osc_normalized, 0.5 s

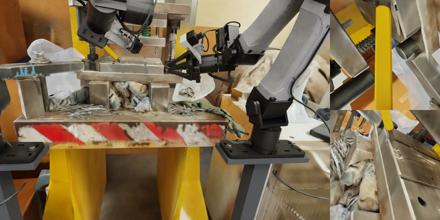R 252 -111 155, 30 94 -19, 84 -16 52, 22. L 210 114 237, 87 25 -42, -49 37 -79, 14. Camera -417 6 274, 92 -14 -37, -13 -99 6

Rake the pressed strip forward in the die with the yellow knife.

[0.000, 0.000, 0.000, 0.000, 0.000, 0.000, 0.53, -0.163, 0.075, -0.088, -0.237, 0.138, -0.137, 1.00]
